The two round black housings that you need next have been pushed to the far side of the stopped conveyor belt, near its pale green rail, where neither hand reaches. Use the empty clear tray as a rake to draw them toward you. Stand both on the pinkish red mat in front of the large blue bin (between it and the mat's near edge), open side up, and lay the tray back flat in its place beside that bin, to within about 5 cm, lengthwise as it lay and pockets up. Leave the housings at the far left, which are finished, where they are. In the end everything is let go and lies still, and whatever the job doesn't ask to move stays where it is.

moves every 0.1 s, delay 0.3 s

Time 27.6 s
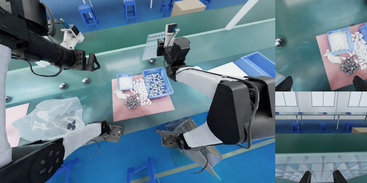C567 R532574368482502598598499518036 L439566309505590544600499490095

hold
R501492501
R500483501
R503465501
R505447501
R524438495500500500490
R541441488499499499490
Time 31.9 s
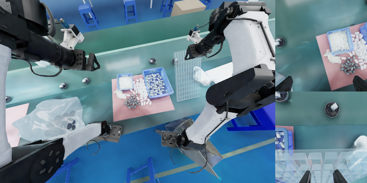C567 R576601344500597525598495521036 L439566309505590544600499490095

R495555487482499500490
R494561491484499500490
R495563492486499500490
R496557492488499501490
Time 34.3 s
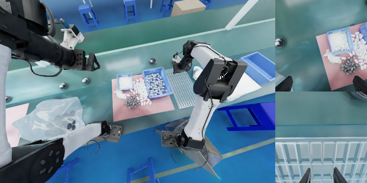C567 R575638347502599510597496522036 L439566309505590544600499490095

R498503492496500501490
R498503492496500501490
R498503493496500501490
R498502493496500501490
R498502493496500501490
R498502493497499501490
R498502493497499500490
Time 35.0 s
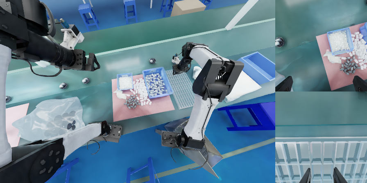C567 R575639346502600508597496522035 L439566309505590544600499490095

R498502493
R498502494
R498502494
R498502494
R498502494
R498502495
R499502496
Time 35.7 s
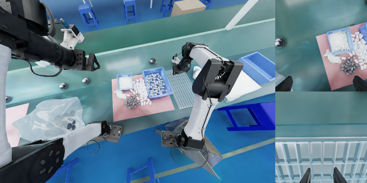C567 R575639346502600508597497523035 L439566309505590544600499490095

R499502496
R499502496498500501514
R499502496499500501511
R499502496498500501510
R501499505
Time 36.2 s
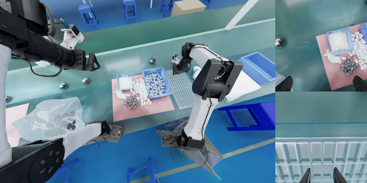C567 R575639346502600507597497523036 L439566309505590544600499490095

R502498507503500500500
R502498507503500500500
R502490507505501500500
R502481507507501501500
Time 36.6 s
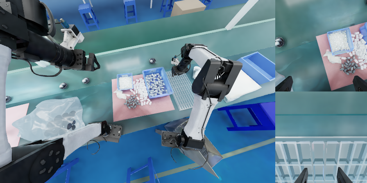C567 R574640343501600503597498524046 L439566309505590544600499490095

R501465513512502502507
R501449519517504503507
R501441537525508503522
R503436555533512502519
R507440572539516502521
R511445584542517502512
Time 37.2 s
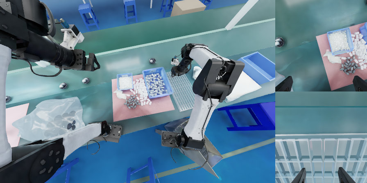C567 R572637341498600502597501523061 L439566309505590544600499490095

R516453591541516501508
R521457596541515500500
R523466588536513500500
R522475573530511500500
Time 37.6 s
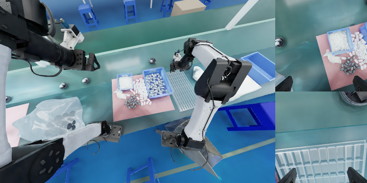C567 R573630355499597525600498510083 L439566309505590544600499490095

R518475554524509500500
R516467544522507500500
R515461539521506499500
R515460537521505499500
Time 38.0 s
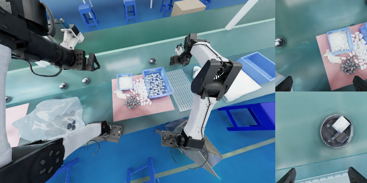C567 R575633367501593536600498503084 L439566309505590544600499490095

R515461536520504499500
R515462534519504499500
R513464532518504499500
R511472526515503499500
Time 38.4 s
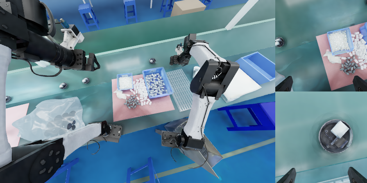C567 R575632369501592538600498501084 L439566309505590544600499490095

R505480519511501499500
R502484514509500499500
R500486510507500499500
R500488506505500499500
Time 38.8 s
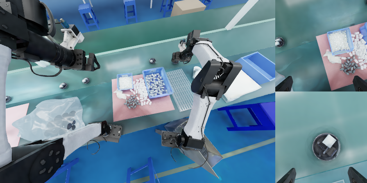C567 R579627374503588547600498498084 L439566309505590544600499490095

R499491502
R499494499
R499498497
R499503497
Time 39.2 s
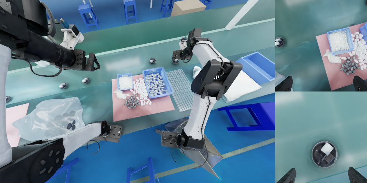C567 R579623378504585553600497497084 L439566309505590544600499490095

R499505497
R499505498
R499504498
R500504498
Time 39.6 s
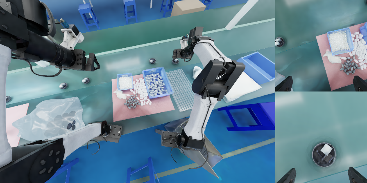C567 R579623377504585553600497497084 L439566309505590544600499490095

R500504498
R500504498
R500503499
R501503499
R501503499
R500502499
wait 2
R502509501
R503516502
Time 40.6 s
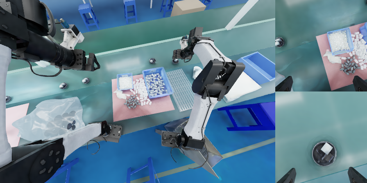C567 R579623377504585552600497497084 L439566309505590544600499490095

R504527505
R504536509499499500500
R505539514
R505541515
R504533517
R504523518
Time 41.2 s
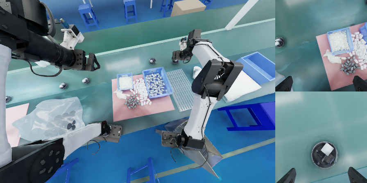C567 R579631378504586550600497497084 L439566309505590544600499490095

R504512515503500500500
R503508511
R503506507
R502507506
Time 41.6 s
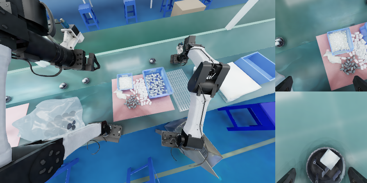C567 R580638381503587550600498497084 L439566309505590544600499490095

R502509505
R502509505
R502508504
R502505502
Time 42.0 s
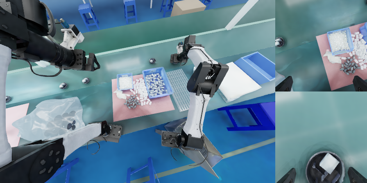C567 R580637382504586551600497497084 L439566309505590544600499490095

R502500502
R501497502
R500498501
hold
